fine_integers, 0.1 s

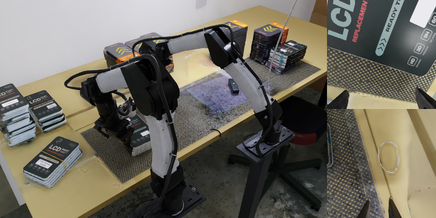R 487 6 53, 13 57 -81, 95 -30 -6, 21. L 293 233 72, 0 -16 -99, -95 -30 5, 85. Camera -434 589 816, 63 -48 -61, -61 -79 -1
48668,587,5285,-21543,-15444,-6472,2133,29300,23265,7160,24327,-17689,1392,8459

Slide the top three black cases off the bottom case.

44307,-1849,12098,-19915,-16044,-7617,2210,31041,23430,5267,21916,-20347,2055,8532
